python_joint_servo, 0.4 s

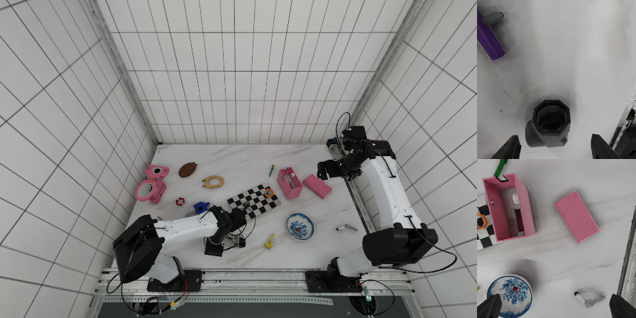R joints -2 89 99 -80 -3 -9, 330 -305 258, 34 4 -94, 13 -99 0, 93. L joints -56 83 47 -63 -7 37, 121 162 48, 0 19 -98, -100 6 1, 62. Camera -119 57 882, 64 1 -76, 0 -100 0
right.servo_j([-0.027, 1.552, 1.733, -1.399, -0.045, -0.149])
right.gripper.move(0.093)
left.servo_j([-0.973, 1.456, 0.827, -1.100, -0.118, 0.644])
left.gripper.move(0.062)

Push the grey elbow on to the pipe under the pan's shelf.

left.servo_j([-0.955, 1.477, 0.784, -1.013, -0.111, 0.662])
left.gripper.move(0.061)
